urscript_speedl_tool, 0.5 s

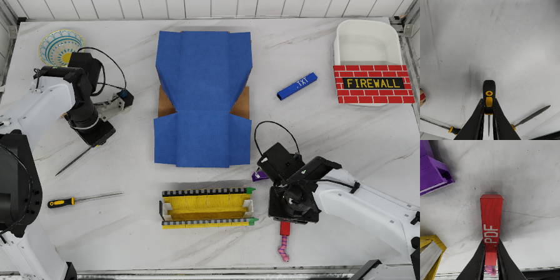R 175 831 182, 1 100 -1, 99 -1 -14, 19. L -270 810 360, 0 100 -2, 70 -1 -71, 15. Camera 846, 0 91 40, 100 0 0

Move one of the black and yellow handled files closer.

speedl(in_tool([0.000, 0.000, 0.000, 0.00, 0.00, 0.00]), a=5) # right
rq_move(255) # right
speedl(in_tool([-0.007, -0.009, -0.026, -0.05, 0.03, -1.26]), a=5) # left
rq_move(255) # left
